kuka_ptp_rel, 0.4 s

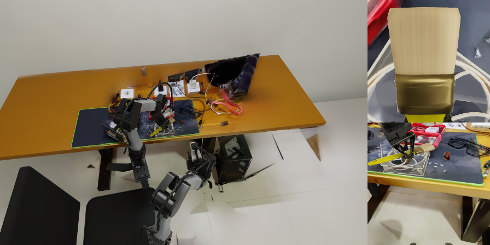R joints 35 103 51 21 -51 -24, 277 123 127, -1 95 -32, 100 0 -2, 24. L joints 47 85 46 -37 5 20, 207 427 40, 23 11 -97, 44 -90 0, 48. Camera 24 -494 1152, 21 62 -76, 94 -33 0

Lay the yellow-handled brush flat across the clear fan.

R: GRIP(24.1)
L: PTP_REL {A1 -0.15, A2 -0.50, A3 -0.16, A4 -0.02, A5 -0.09, A6 -0.12}
L: GRIP(48.4)
